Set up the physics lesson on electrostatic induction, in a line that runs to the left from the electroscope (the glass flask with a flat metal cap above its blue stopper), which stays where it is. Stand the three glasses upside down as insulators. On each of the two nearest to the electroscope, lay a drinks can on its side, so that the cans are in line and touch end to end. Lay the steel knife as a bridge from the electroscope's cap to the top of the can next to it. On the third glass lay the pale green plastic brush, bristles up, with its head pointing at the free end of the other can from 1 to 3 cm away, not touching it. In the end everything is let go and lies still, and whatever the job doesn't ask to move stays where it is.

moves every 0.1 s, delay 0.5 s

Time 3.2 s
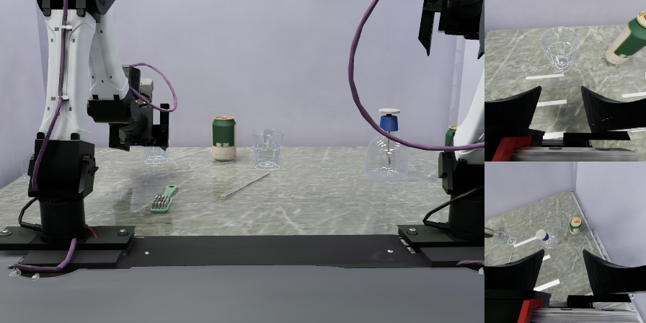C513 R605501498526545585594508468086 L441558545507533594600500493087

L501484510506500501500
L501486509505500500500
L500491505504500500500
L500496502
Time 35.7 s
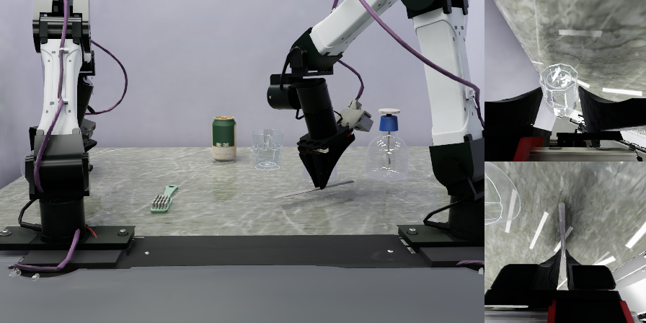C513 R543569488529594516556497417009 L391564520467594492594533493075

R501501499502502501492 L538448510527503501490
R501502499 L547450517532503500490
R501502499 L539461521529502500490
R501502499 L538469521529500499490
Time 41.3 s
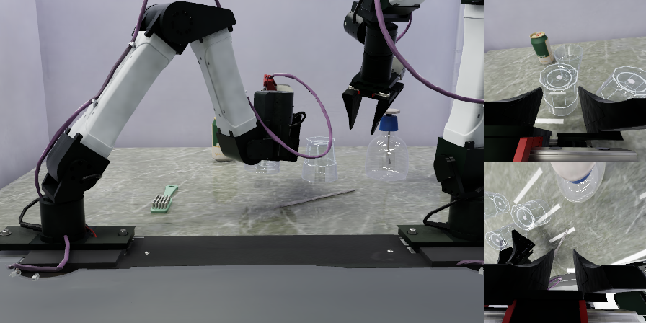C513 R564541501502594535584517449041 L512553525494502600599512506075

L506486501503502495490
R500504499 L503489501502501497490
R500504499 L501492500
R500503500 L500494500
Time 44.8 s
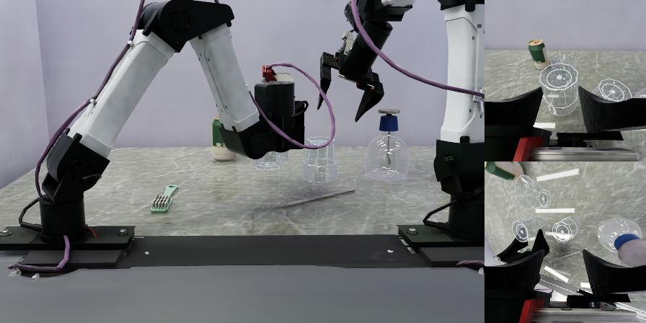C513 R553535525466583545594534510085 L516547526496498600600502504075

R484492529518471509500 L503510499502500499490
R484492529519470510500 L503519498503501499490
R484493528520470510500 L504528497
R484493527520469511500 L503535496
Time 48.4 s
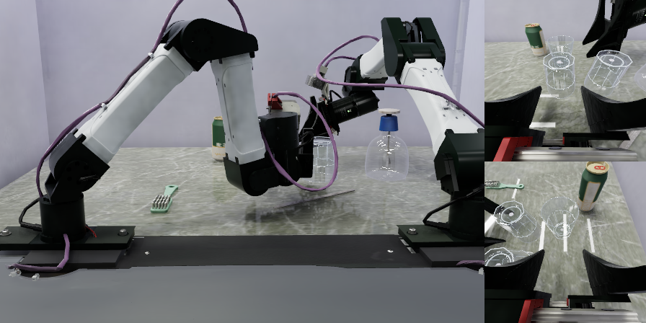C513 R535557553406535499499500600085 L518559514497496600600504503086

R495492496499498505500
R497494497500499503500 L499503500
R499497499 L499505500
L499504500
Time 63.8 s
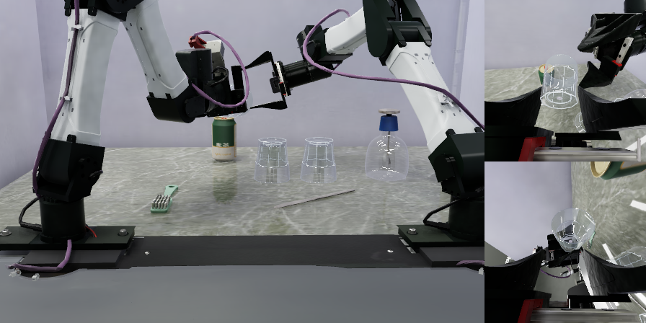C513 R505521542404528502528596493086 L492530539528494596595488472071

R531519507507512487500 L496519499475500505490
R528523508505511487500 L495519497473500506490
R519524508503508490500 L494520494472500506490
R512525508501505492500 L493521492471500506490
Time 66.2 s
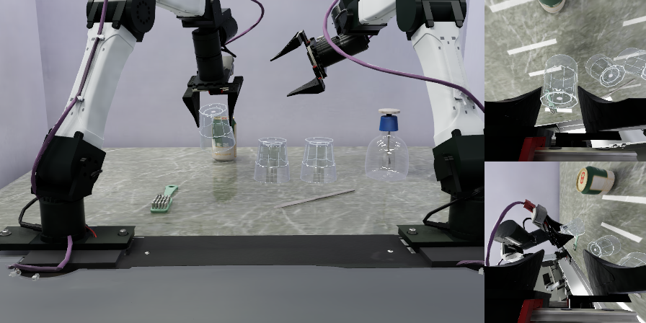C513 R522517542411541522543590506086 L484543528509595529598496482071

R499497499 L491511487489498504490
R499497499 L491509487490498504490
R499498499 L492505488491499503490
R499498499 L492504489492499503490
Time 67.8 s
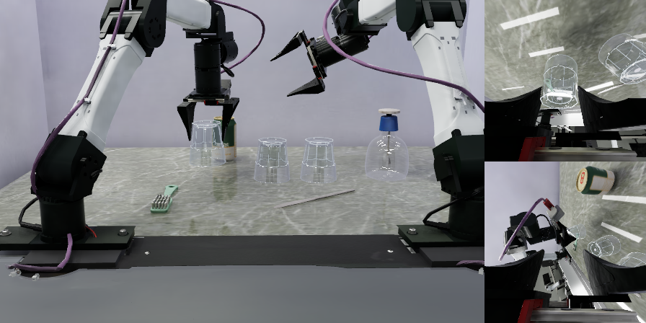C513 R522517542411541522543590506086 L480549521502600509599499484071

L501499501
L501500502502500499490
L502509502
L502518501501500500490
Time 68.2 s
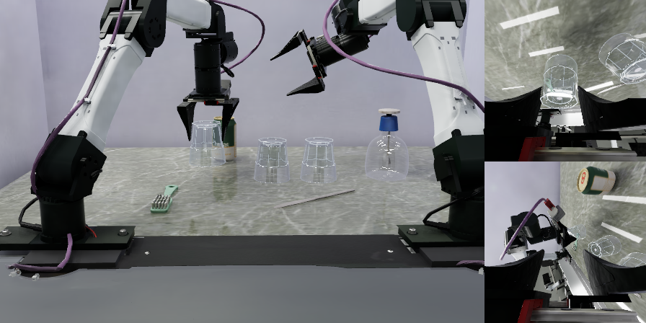C513 R522517542411541521543590507086 L480549521502600509599499484071

L502522501500500500490
L503522502
R499496501504500500500 L504520503501500500490
R498492502509499499500 L503519502
R495499507516498498500 L503512503
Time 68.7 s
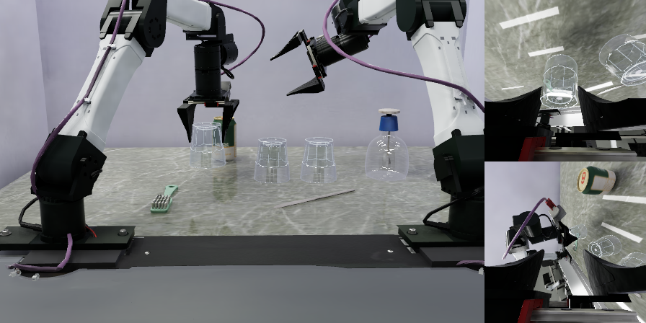C513 R522517542411541521543590507086 L480552521502600508599499484071

R493506512523497496500 L503511502
R491514516529496494500 L502510500
R489523518532496492500 L502508500
R490528521533497491500 L502507499
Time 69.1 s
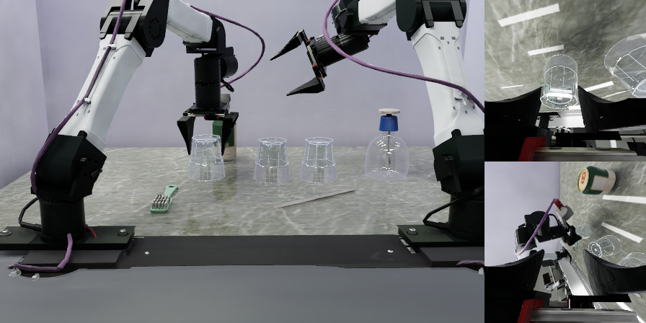C513 R522517542411541521543590507086 L480557521502600507599499485071

R491529524534497490500 L501507499
R491531526535498490500 L502507499
R491533527535498490500 L501507499
R491537527534498490500 L501506498499501501517
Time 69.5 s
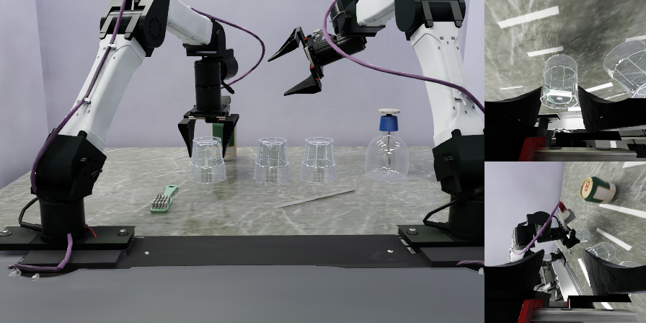C513 R520518544411538524543588522086 L480558521502600509599499485071

R491538528534499490500 L500505499499501501517
R491536528534499490500 L501490501501501500515
R491534527535499490500 L501474503504501498500
R491532527535499490500 L500458502504501498500
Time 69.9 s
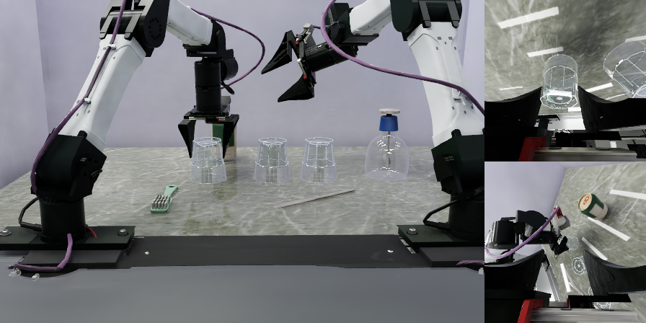C513 R516523548411535530546573550086 L480559522503600509599499485071

R492531526535499491500 L500444500504501498500
R495524521527500493500 L500448499504501498500
R496523521527501493500 L492448495504501498500
R496521520527501493500 L485452491502501498500
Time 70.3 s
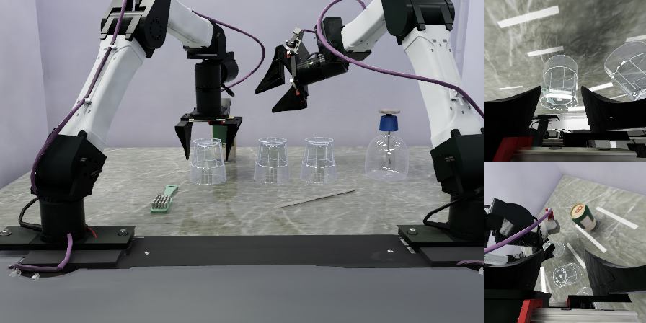C513 R513532554412532535548554569086 L480559522502600508599499485087

R496519517523501494500 L486454493503501498500
R496521514520501494500 L481454499507501495500
R498521512516502494500 L477459500508501495500
R499520511515503495500 L474466499507501495500
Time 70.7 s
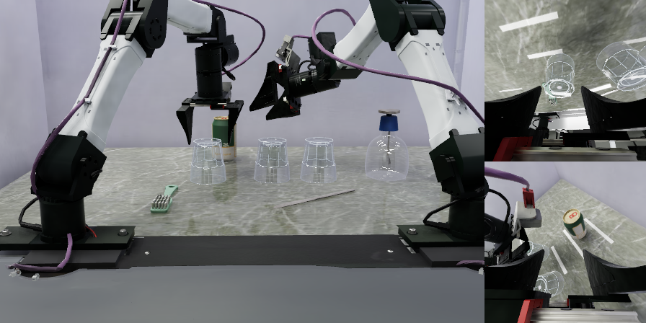C513 R510539558412528539547534582086 L481550524504599512599498485087

R500519510513503495500 L477471501507502495500
R500519508511503495500 L483477502507502495500
R501516507508503496500 L489480502506503496500
R501516506507503496500 L492481501506503496500
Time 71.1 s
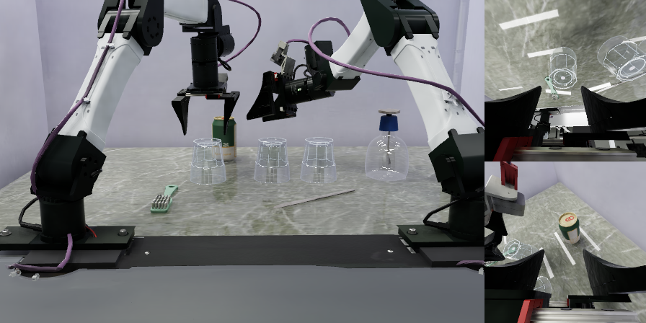C513 R508542561412524541545519587086 L478544522504599511599498486087

R502518505505503497500 L492481501507503496500
R502521505505503496500 L490482500506502496500
R501524504504503496500 L489481500506502497500
R501524503504503496500 L490481502507502497500
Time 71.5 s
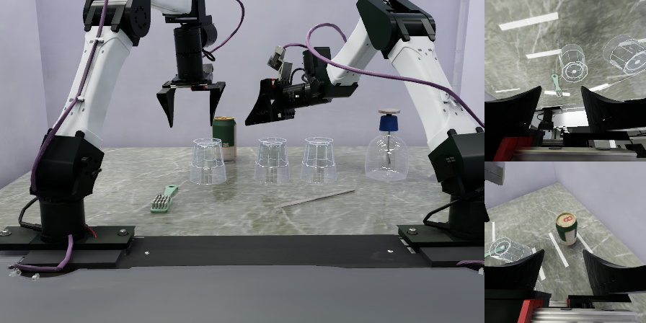C513 R507544563412522542545508589086 L471541522506599513599495488087

R502520503503504497500 L493482501506502497500
R502516503503504497500 L495482501506502497500
R503513504503504497500 L497481502506502497500
R503512504503504498500 L498481502506502497500
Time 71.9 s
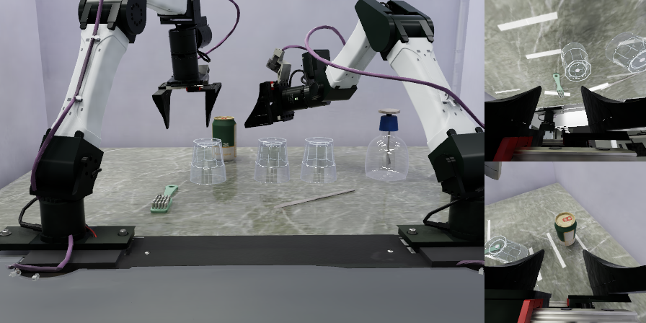C513 R506546563412522542544505590086 L469541521507599513599494488087

R503512503502504498500 L498481501506502497500
R503512503502504498500 L498481501506502497500
R503512502501503498500 L498482501505502498500
R502508502 L498488502504501499500
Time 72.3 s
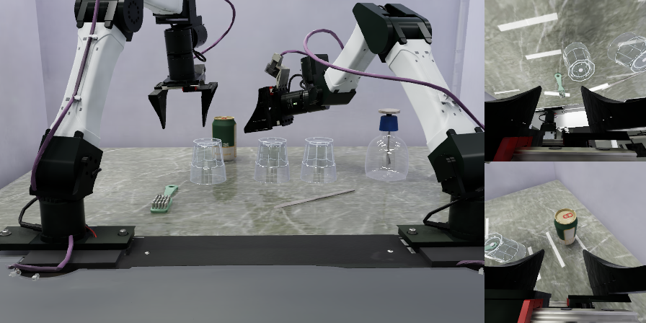C513 R506548563412522542544504590086 L468541521508599514599494488087

R501503502 L500496501
L500502501
R500498500 L501503501
L501503501
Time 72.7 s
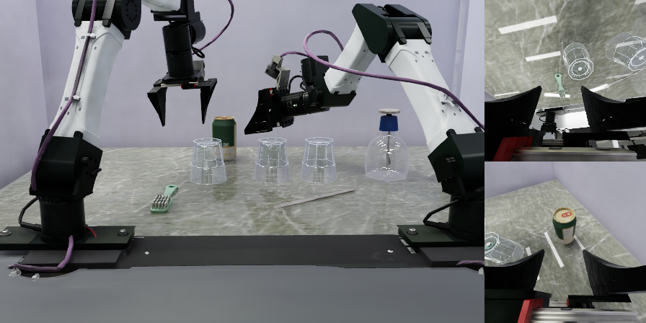C513 R507550563413523544546502589086 L467537521510598518599492486087

L501502501
L500502501
L500502501
L500502501
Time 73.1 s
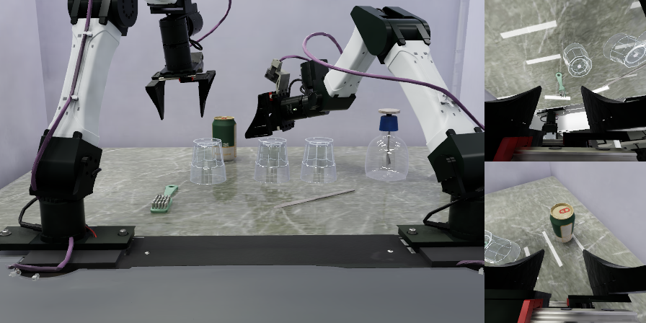C513 R507551564414523546547501588086 L467536521510598519599492485087

L500502501
L500502501
L500502501
R494501502 L500502501
R488503505 L500502501
R475507512 L500502501
R464510519 L500502501
R469509517
R470511517
R471510519497503499500
R472506522498503500500
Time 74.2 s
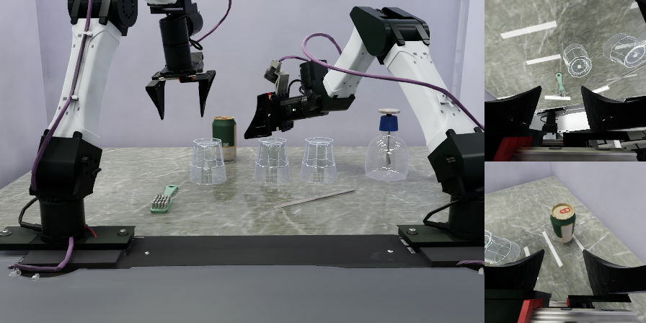C513 R505552564414523545546501589086 L467536521510598519599492485087

R476507520497504500500
R484509511495503499500
R490507508495503499500
R497504505495503499500
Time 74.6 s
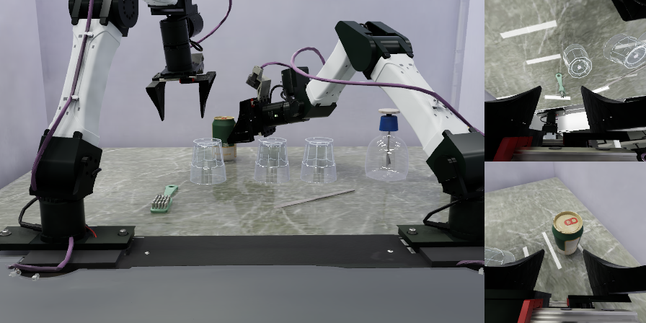C513 R493555569412522543544499590086 L467536522510598519599492485087

R500501505496503500500
R501500504497503500500
R501499504498502500500
R500498504498502500500
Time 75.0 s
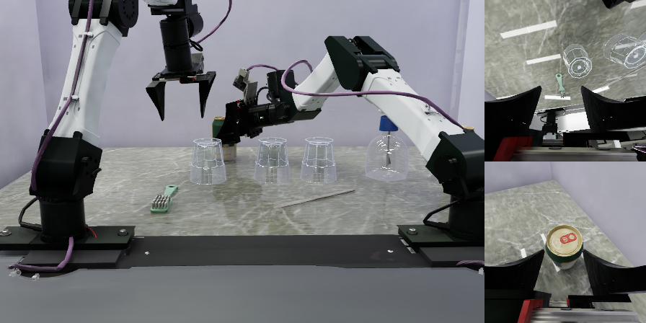C513 R486557573413522544545498589086 L467536522510598519599492485087

R500498504498502501500
R500499504498502501462
R501500502498501500462
R501502501499501500472
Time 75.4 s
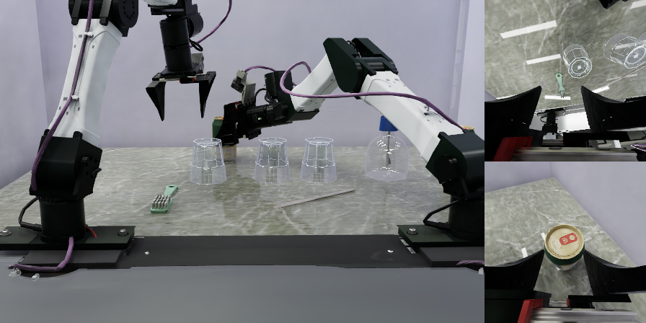C513 R486558573413523544545499589086 L467536522510598519599492485087

R501503500499500500485
R501503500499500500485
R501503500499500500485
R500503500
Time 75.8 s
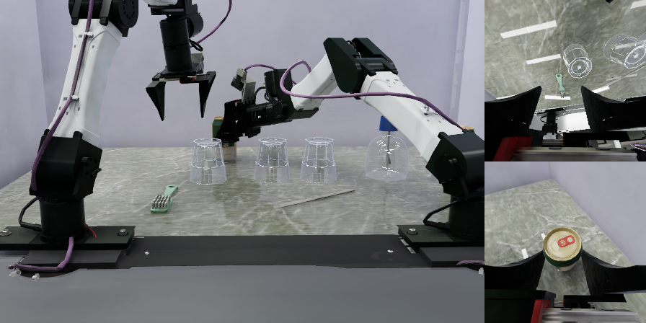C513 R486557574414523545547500588065 L467536522510598519599492485087

R500502499
R500488500501500501490
R500474501503500501490
R501466500503500499490
R502458498503500497490
R508455495504500490490
R513453491506500484490
R520452486507500478490
R524450483509499475490
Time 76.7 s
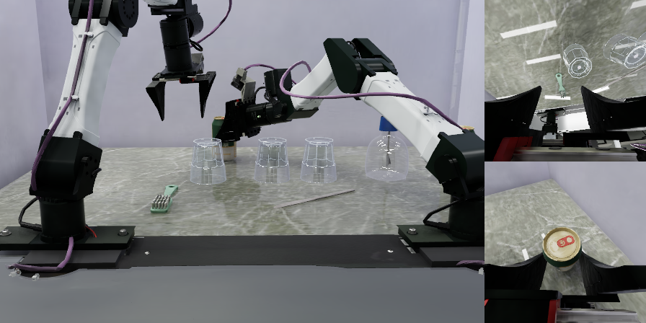C513 R486557574414523545547501588065 L467536522510598519599492485087

R528449480510498473490
R531447479510497473490
R532445478511496473490
R533443478512495473490
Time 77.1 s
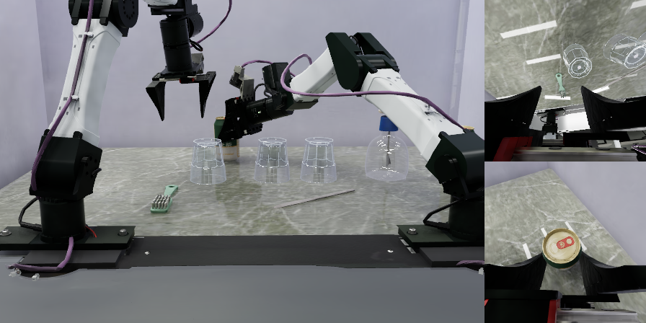C513 R489557572418536545548499588065 L467536522510598519599492485087

R533439479514495473490
R532435480515494474490
R522434488516494483490
R521429490517494483490 L493490498503500499500
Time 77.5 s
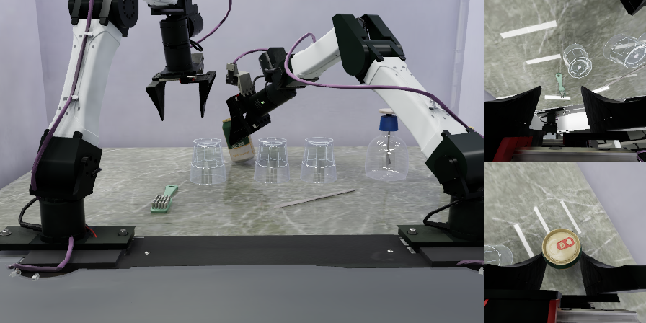C513 R498557565431560542545489589065 L467536522510598519599492485087

R512430499517495491490 L493490498503500499500
R517428496517495487490 L487481498507500498500
R517427494516495487490 L475475494511500497500
R513430496516495491490 L478476493510500497500
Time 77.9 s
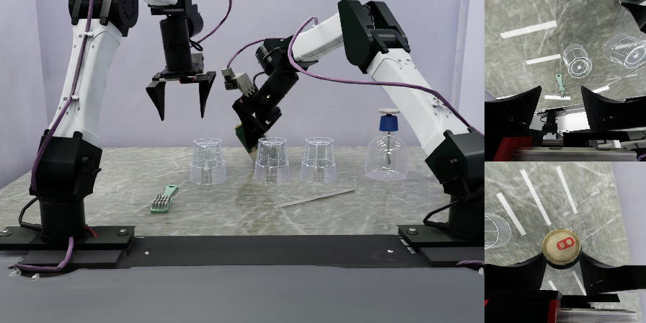C513 R508557556450578538536479591065 L467536522510598519599492485087

R514428495516495491490 L472473493513501496500
R515428494515495490490 L472474495514502495500
R520428491514495487490 L467479491514502495500
R524427487513495485490 L462478490515502495500
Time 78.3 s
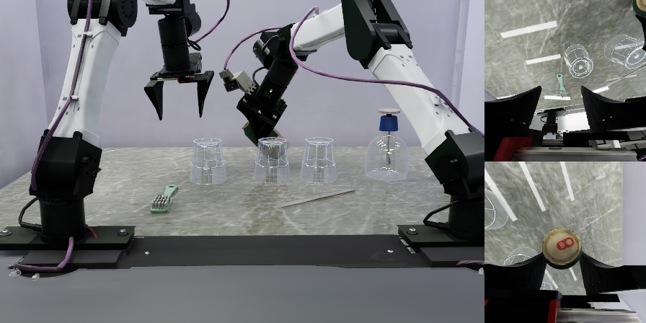C513 R514554553463585538529472591065 L464535521510597521599492486087

R519432490513495490490 L475481495514503496500
R520434489512496490490 L479483497513504497500
R524433486510496488490 L486490499511505497500
R530433480509496484490 L485496497508504497500
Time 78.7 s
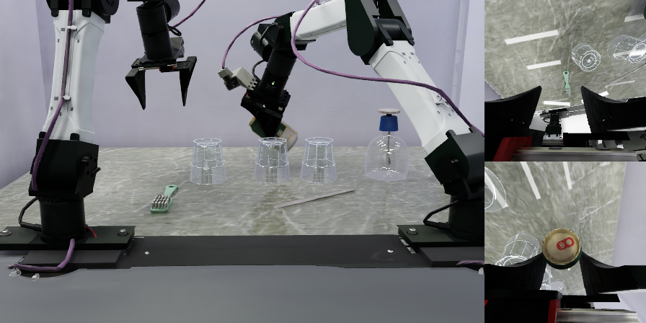C513 R518549549473588538523467592065 L454529518512595530599491488087

R529435479508496485490 L486497497507503497500
R534440473506496483490 L493495500506503498500
R537443470504496482490 L500495501506504498500
R536446473504496483490 L503496502505503498500
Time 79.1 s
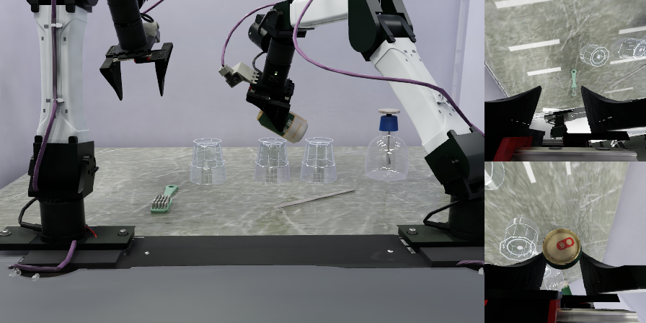C513 R523543545484591538516465592065 L446523515514591540599490487087

R535455474504496484490 L503497501504503498500
R532462478504496486490 L502497501504502498500
R529469480504496487490 L502497500504502498500
R526473482503496488490 L502497500503502499500
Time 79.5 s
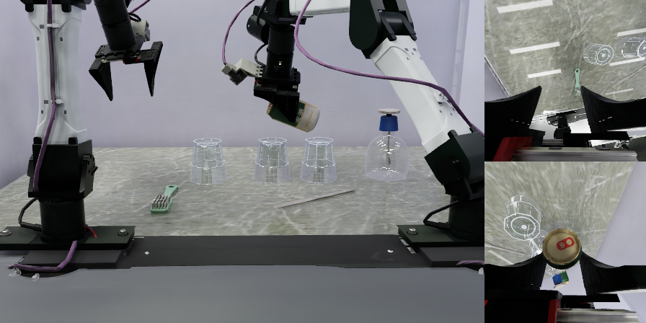C513 R530537538498594534508466594065 L441523514515589542599490487087

R521474487504497490490 L501496501
R518476489504497492490 L500498502
R516475491505497494490
R516477492505497494490
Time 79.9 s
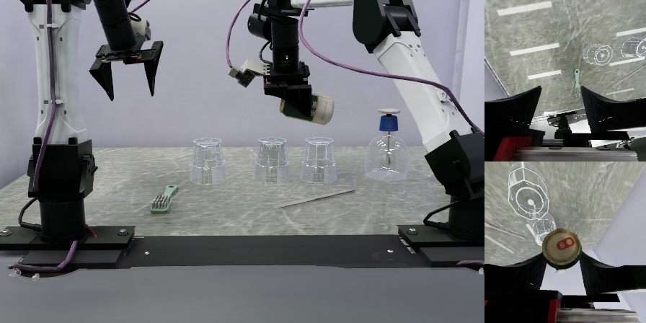C513 R537535532510595531502469595065 L442523514516589543598489486087

R515476493505497495490
R513475495506497495490
R513475495506497496490
R512473496507497496490
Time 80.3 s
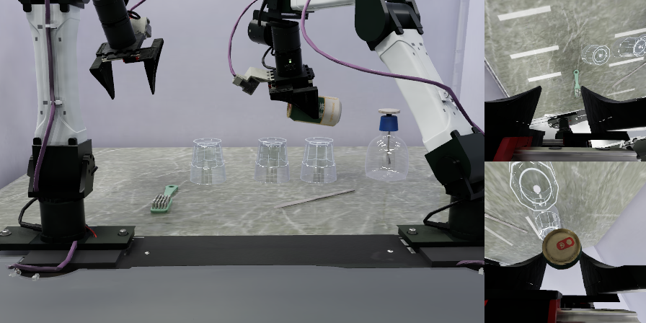C513 R540537529516595528499472596065 L442522515517588545598489484087

R511472498507497497490
R509469500508497498490
R508468500508497498490
R508468500508497498490
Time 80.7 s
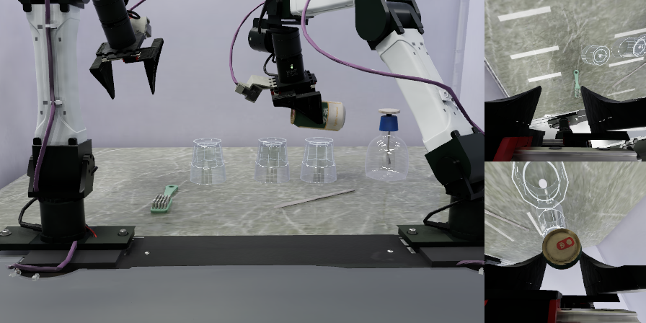C513 R542539527520595525498475597065 L442522515517588545598489484087

R509468500508497498490
R508470499507497499490
R507475499506497499490
R505485499503498499490
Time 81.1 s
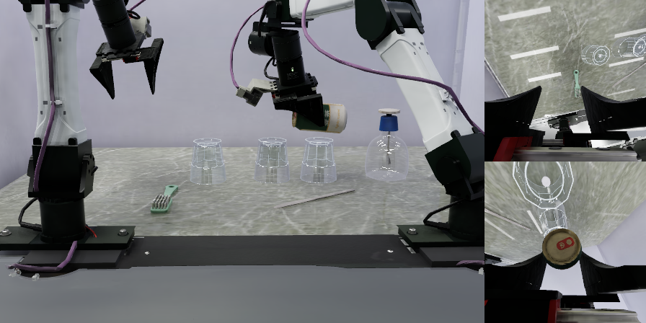C513 R542540526521595524498476597065 L442522515517588545598489484087

R503496499
R500505499
R499508499
R499507499
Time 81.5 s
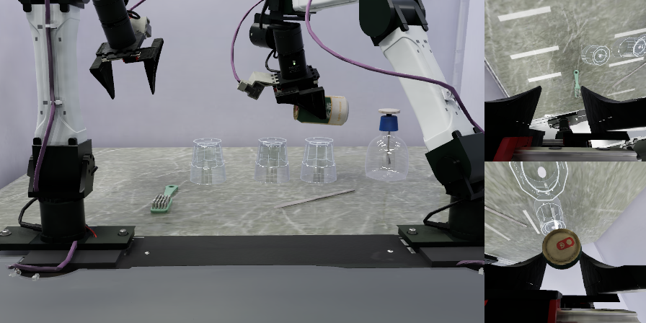C513 R544533527520593531496469595065 L442522515517588545598489484087

R499507499
R499507500
R499507500
R499507500
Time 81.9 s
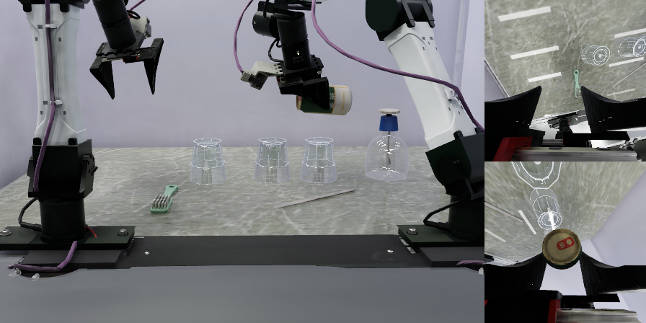C513 R544530527521592533494467594065 L442522515517587545598489484087

R499506500
R499506500
R499504500
R499502500
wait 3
R498500500501501501490
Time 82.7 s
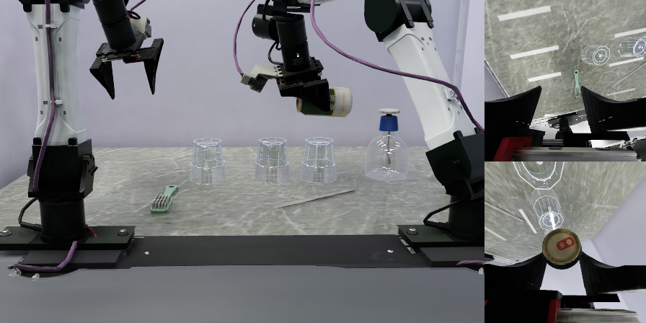C513 R544532527522592532494469595065 L442523515517588545598489484087

R498499500502501502490
R497506500502502501490
R496511500502503501490
R495515501503504501490
R494518501504505500490
R495520502503505500490
R496521503503506499490
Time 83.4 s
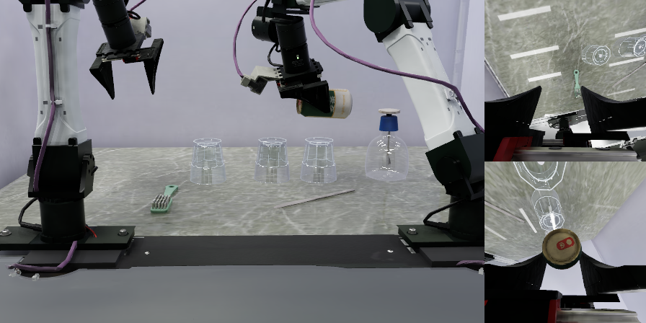C513 R545533526522593530494470595065 L442523515517588545598489484087

R498518505503505499490
R500517505503504498490
R501511505503503498490
R501506505504502498490
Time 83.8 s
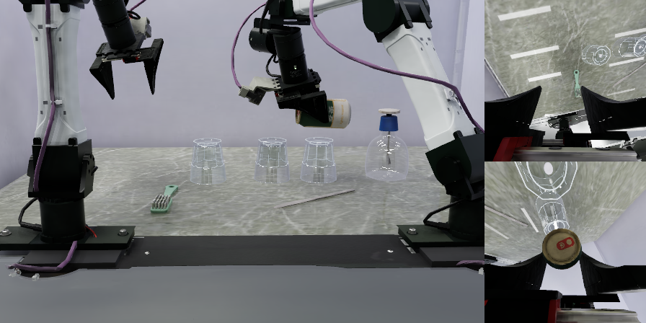C513 R544539525523593529495471596065 L442523515517588545598489484087

R500504504503502500490
R500504504502502500490
R500504503
R499504503
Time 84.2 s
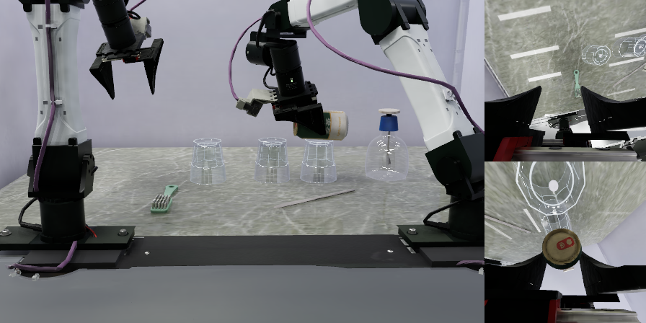C513 R543544524525593528498471596065 L442523515517588545598489484087

R499504503
R498504502
R498504502501501501522
R498504501500500501522
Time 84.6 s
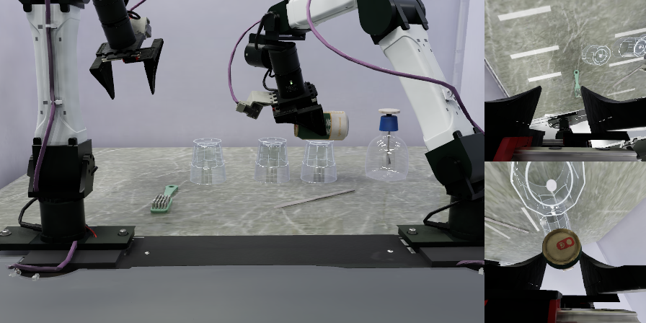C513 R543545525526592530497470595065 L442523515517588545598489484087

R499503501500500500520
R501502498
R502502496
R502502496
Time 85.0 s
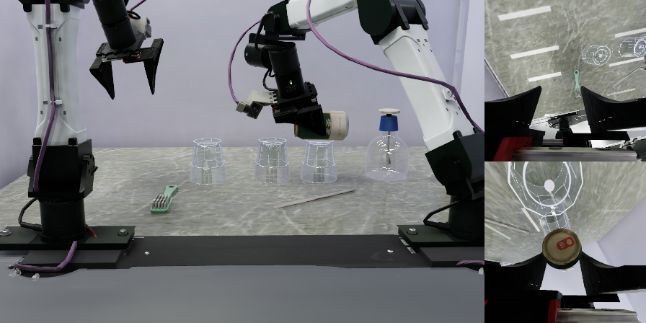C513 R543545525526592531499469595066 L442523515517588545598489484087

R503500496
R502492497500500500500
R500484497501500501500
R498478496
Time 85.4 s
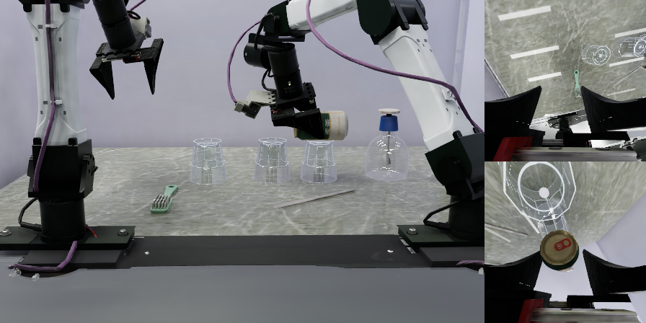C513 R542545526525591532499467594086 L442523515517588545598489484087

R497473496
R496468496503500502500
R495467494502500502500
R495467492
R496466491
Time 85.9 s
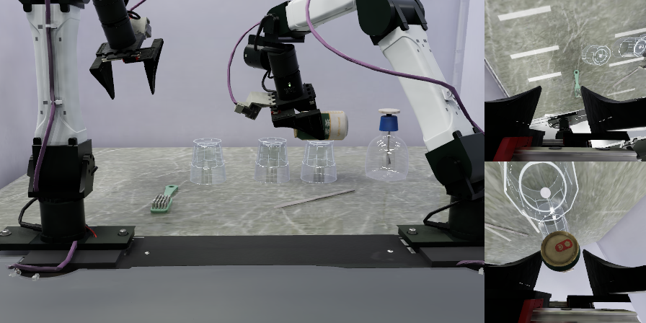C513 R543545526526591531499468595086 L442523515517588545598489484087

R497468492
R498470491501500502500
R502469496501501506500
R505470500502503509500
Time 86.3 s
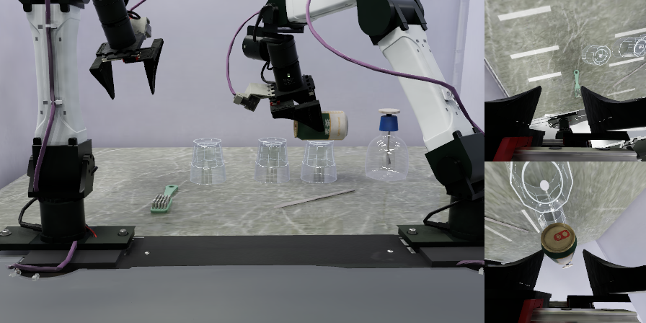C513 R541539525525591532500467594086 L442523515517588545598489484087

R509469507503504515500
R512467512506506519500
R516467518509507522500
R515462522513506525500
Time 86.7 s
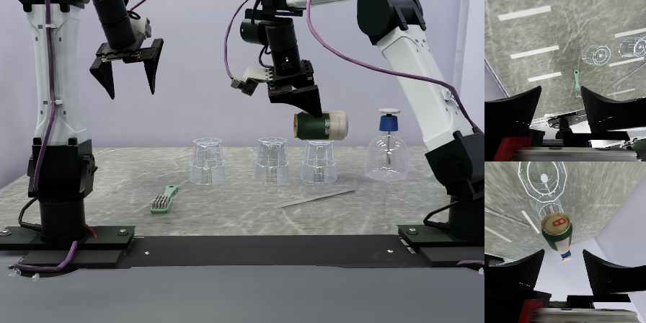C513 R540532524524591533500466594086 L442523515517588545598489484087

R513463524516505526500
R512468526516505525500
R513472529517504524500
R514474532518504524500
